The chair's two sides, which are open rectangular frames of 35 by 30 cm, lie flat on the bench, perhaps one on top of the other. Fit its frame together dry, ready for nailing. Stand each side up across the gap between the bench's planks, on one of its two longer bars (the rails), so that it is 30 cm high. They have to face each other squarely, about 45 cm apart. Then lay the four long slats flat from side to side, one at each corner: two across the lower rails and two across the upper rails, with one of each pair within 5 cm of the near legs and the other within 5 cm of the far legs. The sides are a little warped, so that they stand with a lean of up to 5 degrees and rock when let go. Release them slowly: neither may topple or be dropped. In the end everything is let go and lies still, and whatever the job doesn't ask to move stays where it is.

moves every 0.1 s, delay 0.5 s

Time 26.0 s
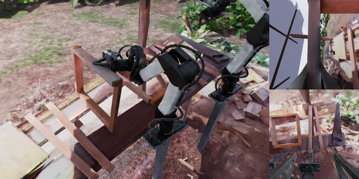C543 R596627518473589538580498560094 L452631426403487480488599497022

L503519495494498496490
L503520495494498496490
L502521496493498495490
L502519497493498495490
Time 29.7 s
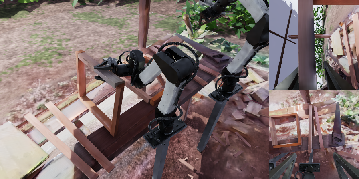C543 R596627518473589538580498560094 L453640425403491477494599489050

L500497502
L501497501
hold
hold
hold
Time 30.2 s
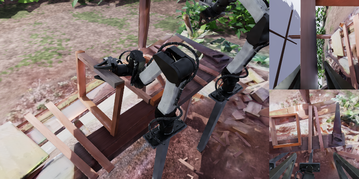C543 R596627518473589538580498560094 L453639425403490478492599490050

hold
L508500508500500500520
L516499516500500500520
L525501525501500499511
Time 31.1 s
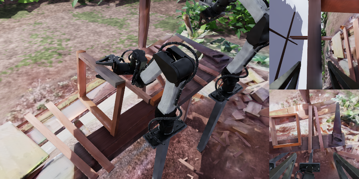C543 R596627518473589538580498560094 L454638428402489481490599492069

L514512521508499493500
L511520522507500492500
L510524523507501491500
L510525522507501491500
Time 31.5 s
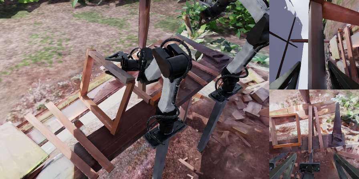C543 R596627518473589538580498560094 L464640440401491487492599492070

L510525520507501491500
L509524517507501491500
L511525516508501490500
L512526516508502488500
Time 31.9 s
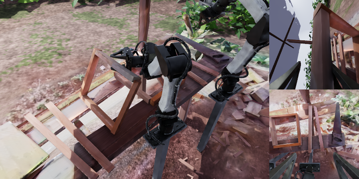C543 R596627518473589538580498560094 L469642448400497491497600502070

L515529518508502486500
L518530520509502485500
L523529521510501483500
L527526520510499482500
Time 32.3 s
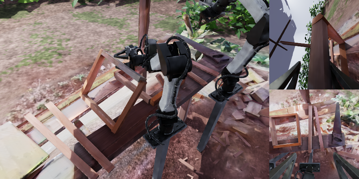C543 R596627518473589538580498560094 L473648457400506498505599512070

L521515511508497487500
L523508511510496489500
L524505511510494489500
L523503513509494491500
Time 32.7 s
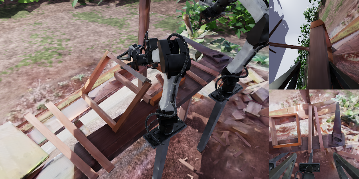C543 R596627518473589538580498560094 L478656465402520506521596520070

L527505514509494490500
L528507512508494489500
L528512510505495488500
L531517510503495486500
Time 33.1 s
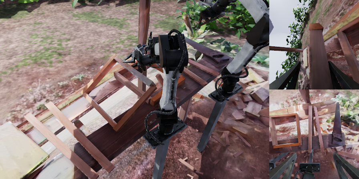C543 R596627518473589538580498560094 L486665473408538512540587528070

L533517510502494486500
L533516511502494486500
L534516511502494486500
L534516509502494486500
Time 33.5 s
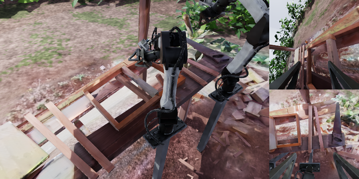C543 R596627518473589538580498560094 L495667481414548516551576541070

L533516509502494487500
L534516510502494487500
L535516511502494487500
L535515511501494487500
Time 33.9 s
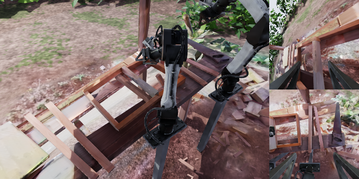C543 R596627518473589538580498560094 L506671489423561520562562548070

L535516511501494487500
L536516511501494486500
L535517511501494487500
L536517511501494487500
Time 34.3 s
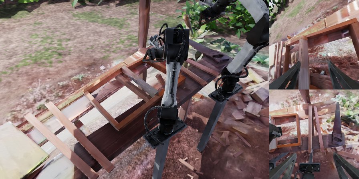C543 R596627518473589538580498560094 L518675496434571524569547555070

L534516509500494488500
L529515507499494490500
L522513503498494492500
L517512500497495495500
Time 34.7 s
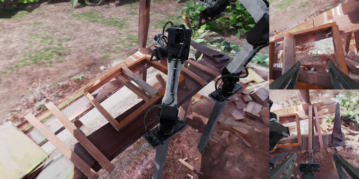C543 R596627518473589538580498560094 L530679504446579529574530560070

L513511497496496497500
L511510497496496498500
L509510496496497499500
L507509495495497500500
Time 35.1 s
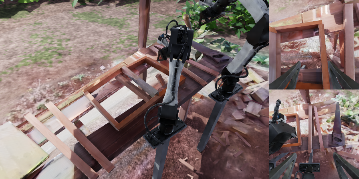C543 R596627518473589538580498560094 L541682510457584533576514564070

L506509495495497500500
L506509495495497500500
L506509495495497501500
L504509493495498502500
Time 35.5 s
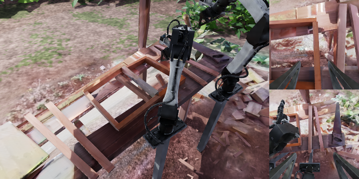C543 R596627518473589538580498560094 L546683513463586534575506566070

L501509492495498503500
L499508491494498503500
L497508490494498504500
L496509490493498504500
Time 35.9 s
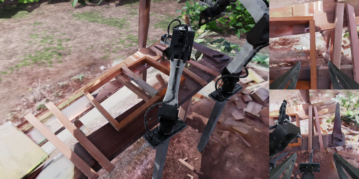C543 R596627518473589538580498560094 L549684515466587535575502566070

L496508490493498504500
L496507491494499504500
L496504491496499504500
L496501494498499503500
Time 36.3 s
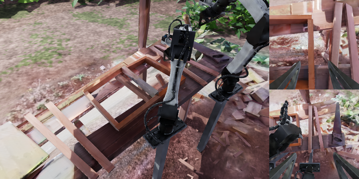C543 R596627518473589538580498560094 L551684515467588536574501567070

L496499497
L496499499
L497499500
L498499501
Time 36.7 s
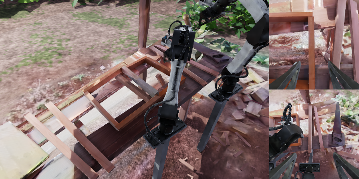C543 R596627518473589538580498560094 L551686514467589532574503567070

hold
hold
hold
hold
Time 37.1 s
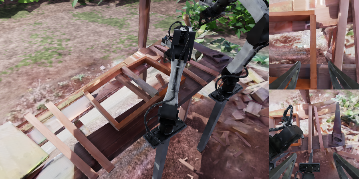C543 R596627518473589538580498560094 L550686513465589530573506568070

L492512506
L485523511
L486525510
L482534511
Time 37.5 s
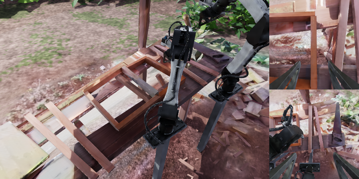C543 R596627518473589538580498560094 L550686513464588531573506568070

L484536512499502499500
L489530512500503498500
L494530510501503498500
L499527506501503498500
L501526505501503498500
L502523505501503498500
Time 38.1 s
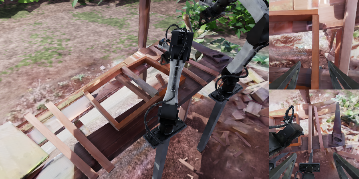C543 R596627518473589538580498560094 L546691514463588529572507569070

L502521504501503498500
L501518504500503498500
L501517504500503498500
L501517503500503498500
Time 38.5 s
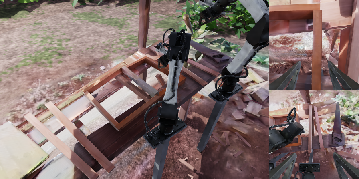C543 R596627518473589538580498560094 L543700516462588528571508570070

L501517503500503498500
L501517502500503498500
L501515502500503498500
L501512501500503498500
